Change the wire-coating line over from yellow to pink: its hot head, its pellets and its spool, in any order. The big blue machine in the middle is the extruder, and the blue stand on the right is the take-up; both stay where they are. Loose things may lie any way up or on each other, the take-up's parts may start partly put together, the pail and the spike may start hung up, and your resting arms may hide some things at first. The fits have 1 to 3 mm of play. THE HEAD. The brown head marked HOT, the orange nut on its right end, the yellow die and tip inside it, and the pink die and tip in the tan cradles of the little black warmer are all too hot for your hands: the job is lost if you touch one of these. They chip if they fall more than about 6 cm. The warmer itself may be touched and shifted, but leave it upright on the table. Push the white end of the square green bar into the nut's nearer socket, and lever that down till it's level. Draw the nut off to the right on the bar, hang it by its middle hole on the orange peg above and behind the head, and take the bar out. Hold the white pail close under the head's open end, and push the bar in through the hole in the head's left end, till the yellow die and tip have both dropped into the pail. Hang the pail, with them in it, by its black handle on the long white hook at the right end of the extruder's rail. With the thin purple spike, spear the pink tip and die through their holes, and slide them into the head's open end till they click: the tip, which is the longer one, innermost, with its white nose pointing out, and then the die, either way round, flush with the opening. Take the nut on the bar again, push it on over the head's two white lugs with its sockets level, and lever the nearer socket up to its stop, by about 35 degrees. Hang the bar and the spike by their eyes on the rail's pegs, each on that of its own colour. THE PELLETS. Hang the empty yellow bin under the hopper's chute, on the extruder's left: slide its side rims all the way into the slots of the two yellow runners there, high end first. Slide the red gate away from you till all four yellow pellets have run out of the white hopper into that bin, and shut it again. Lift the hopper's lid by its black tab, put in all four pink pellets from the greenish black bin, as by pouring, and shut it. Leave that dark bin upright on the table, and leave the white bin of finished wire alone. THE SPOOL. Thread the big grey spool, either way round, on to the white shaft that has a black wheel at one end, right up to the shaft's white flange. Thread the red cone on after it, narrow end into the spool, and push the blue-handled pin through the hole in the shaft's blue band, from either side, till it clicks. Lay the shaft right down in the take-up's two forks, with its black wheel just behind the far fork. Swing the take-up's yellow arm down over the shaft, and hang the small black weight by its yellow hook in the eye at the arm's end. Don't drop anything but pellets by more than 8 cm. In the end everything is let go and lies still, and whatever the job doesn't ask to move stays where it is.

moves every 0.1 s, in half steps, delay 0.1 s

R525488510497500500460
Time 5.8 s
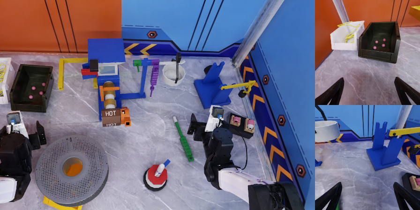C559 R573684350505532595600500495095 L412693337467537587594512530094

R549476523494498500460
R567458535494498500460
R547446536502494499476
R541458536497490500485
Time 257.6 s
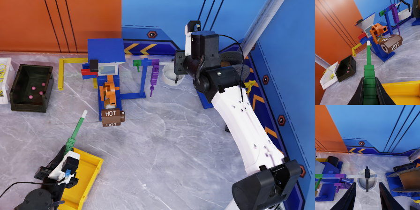C559 R543637380490557582599498513043 L459668309517513598584549479020

R491502502 L499496511523558520490
R494502502 L506506510520562523490
R494502502 L517498507524570522490
R494502502 L521488503528574520490
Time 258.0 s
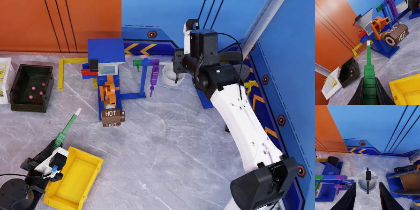C559 R542637380490557582599497514043 L448675316529517594574559467020

R494502502 L522460504540574521490
R494502502 L525434507551576522490
R497502503 L526428509555576524490
R497502503 L520420514561574524490
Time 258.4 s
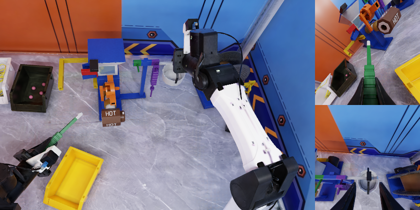C559 R542637380489557581599498515043 L444680321545519587562564455020

L516436510560572527490
L514454504555570529490
L513470500549568529490
L511480498543564529490
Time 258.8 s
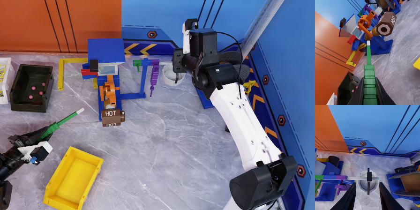C559 R542637380489557581599498515043 L440677329564510576542579454020

L517484486534552521490
L515492484530548519490
L514498485523546517490
L506504492520542517490
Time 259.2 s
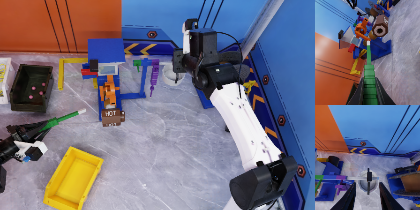C559 R542637380489557581599498515043 L439677331574509567527587459020

L508502485513534509490
L512506477510532505490
L512508477507530505490
L507504483507530505490
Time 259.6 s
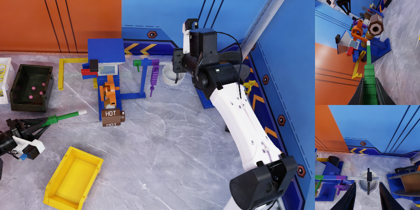C559 R542637380489557581599498515043 L438678334578511561517591462020

L505502485510530505490
L507506483507530502490
L507508478506528500490
L510504472502524496490
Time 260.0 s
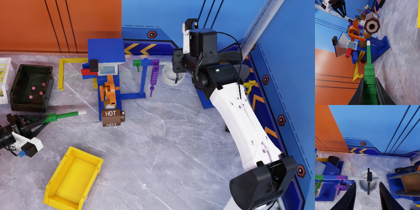C559 R542637380489557581599498515043 L437679337581514557508593465020

L511496470502522493490
L514494470502520490490
L512488471501518489490
L513486473502518487490
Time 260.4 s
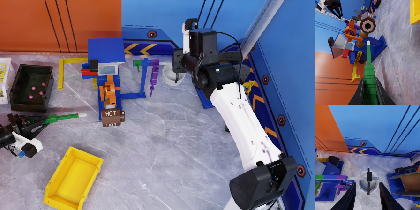C559 R542637380489557581599498515043 L437681336582516556506593464020

L513484473502518487490
L512484474504516489490
L512488477502514490490
L511490482502512493490
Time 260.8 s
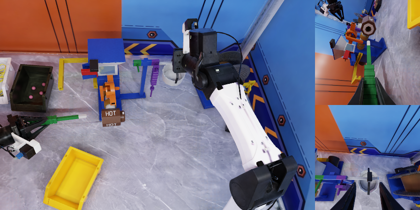C559 R542637380489557581599498515043 L437679335584513553507593465020

L509494487500510494490
L506496489500506497490
L503500495
hold
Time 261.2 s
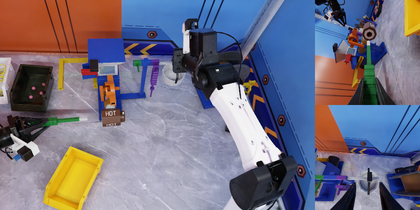C559 R542637380489557581599498515043 L438678333587511549508593465020

hold
hold
hold
hold
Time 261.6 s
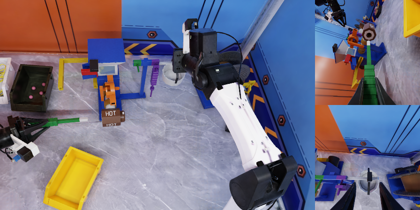C559 R542637380489557581599498515043 L438679333587511549508593465020

hold
R506520476498500501485
R512538455495502504485
R517550440494504505491
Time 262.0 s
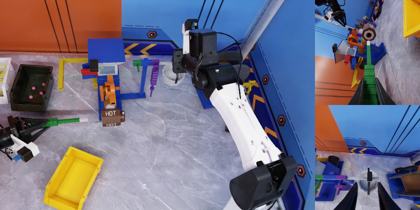C559 R542641378490560579599497515029 L438679333587511549508593465020

R512518453501504507500
R506500471505502509500
R504500483505502509500
R505518485501502507500
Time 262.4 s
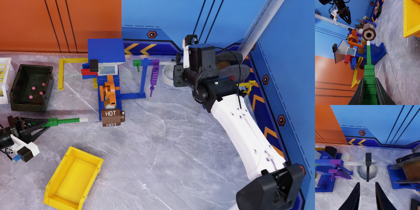C559 R544647372490562577599499514029 L438679333587511549508593465020

R505524485498502507500
R505518485500502506500
R507508486501500507500
R508504488502502506500
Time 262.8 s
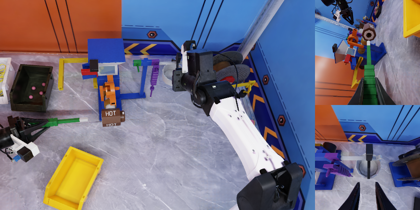C559 R544653371489566575599500515029 L438679333587511549508593465020

R508502488502502506500
R507502486502502506500
R507502486502502506500
R508498488502502506500
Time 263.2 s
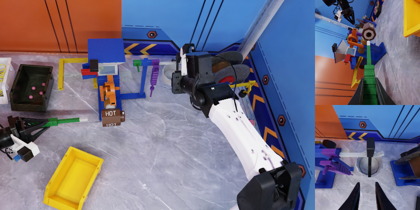C559 R543655370488567574599501515029 L438679333586511549508593465020

R508492491505502506500
R508488491505502506500
R509488492504502505500
R509488492504502505500
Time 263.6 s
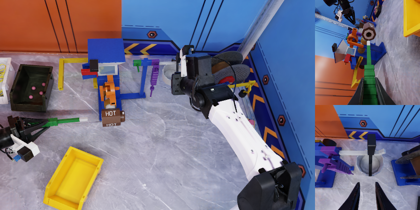C559 R543656370488567573599501515029 L438679333586511549508593465020

R509488492504502505500
R509490492504502505500
R507492496
hold
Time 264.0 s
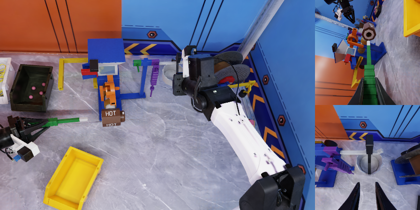C559 R544654369487565575599503515029 L438679333586511549508593465020

hold
R500504500
R500506500
R500504500
hold
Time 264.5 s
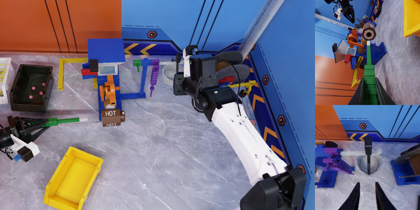C559 R544654369487565575599503515029 L438679333586511549508593465020

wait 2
R499520508499500498500
R499536517496500498500
R497546521495500497500
R497552524492500497500
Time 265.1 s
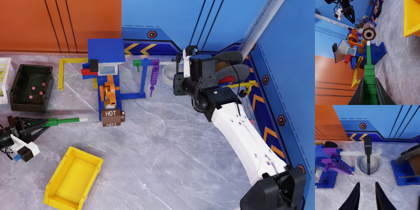C559 R544656370487565575599503514029 L438679333586511549508593465020

R497550524495500497500
R498542523
R498532523
R497526518
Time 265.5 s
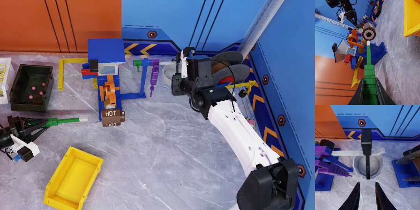C559 R544659372487566574599503514029 L438679333586511549508593465020

R496526517499500498500
R496526520
R494528521500500500500
R496530520
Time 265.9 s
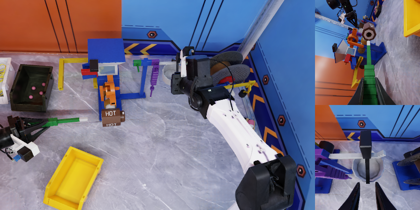C559 R544661374487565575599504514029 L438679333586511549508593465020

R497526515
R498522510
R498522507
R500524506
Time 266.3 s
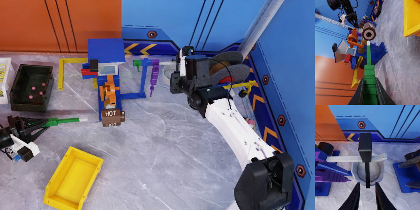C559 R544661376487564576599504514029 L438679333586511549508593465020

R500524506
R498522504
R500514503
R500506500
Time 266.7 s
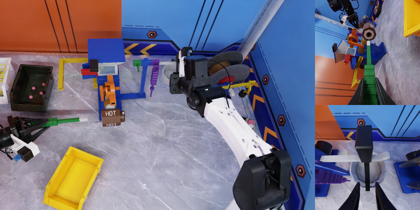C559 R543664376487565575599503514029 L438679333586511549508593465020

hold
hold
hold
R500498500502498499471
R500498500502498499471
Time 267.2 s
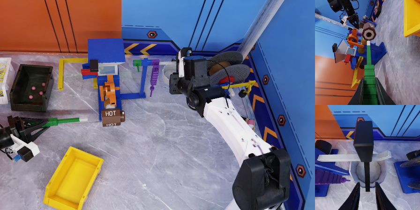C559 R543664376487565575599504514011 L438679333586511549508593465020

R500498500502500499489
R502498499500500500494
R502498499500500500494
R502498499500500500494
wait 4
R499468498
R496436498
R513422500503500500494
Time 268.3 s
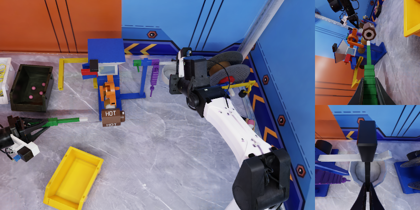C559 R543663376487566574599503514007 L438679333586511549508593465020

R528412505507500502494
R549434502507500502494
R562444499
R552448471507498502494
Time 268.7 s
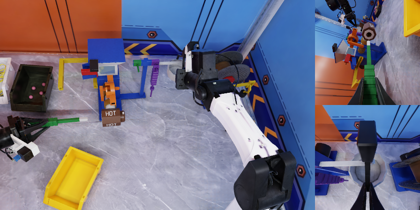C559 R551659377489567573599504512007 L438679333586511549508593465020

R535452443508496501494
R506460418508494501494
R488470413508494501494
R469498434508498501494
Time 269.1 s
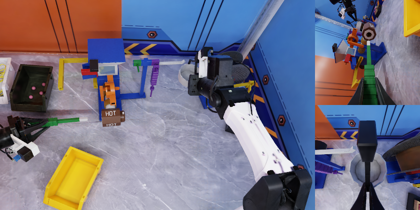C559 R557656367490567574599503511007 L438679333586511549508593465020

R457524450507502499494
R457534471507506499494
R456530480508508501494
R453518482513510502494
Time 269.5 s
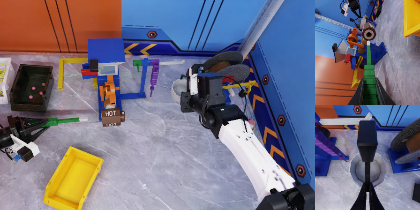C559 R550667357489570570599501514007 L438679333586511549508593465020

R449508484515512503494
R446510483515512503494
R447512488515512503494
R447520488514512504494
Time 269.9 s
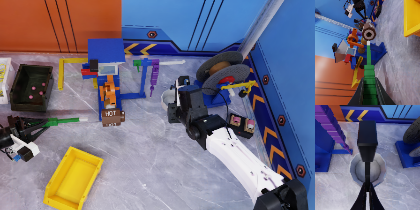C559 R541675352491570571599500513007 L438679333586511549508593465020

R462510496511512504494
R456516495511512504494
R451524495510512502494
R439536487508510501494
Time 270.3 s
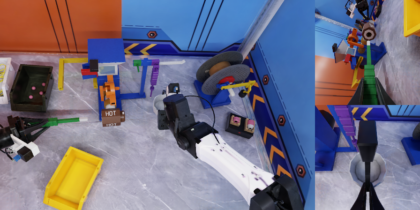C559 R532680348492569572599500512007 L438679333586511549508593465020

R439540484508508501494
R448530489510510502494
R459520496511512504494
R466510500511512504494
